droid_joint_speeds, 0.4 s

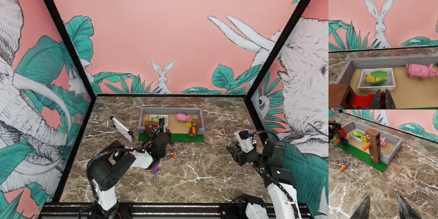R joints -13 40 35 -34 -38 -27, 245 -257 192, 73 45 -51, 52 -85 0, 42. L joints -48 104 41 51 -41 -7, 398 72 141, 99 -4 -16, -5 -100 -2, 8. Camera -106 61 884, 64 0 -77, 1 -100 1

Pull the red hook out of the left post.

[0.00, 0.00, 0.00, 0.00, 0.00, 0.00, 0.53, -0.16, -0.11, 0.21, -0.79, -0.08, -0.35, 1.00]
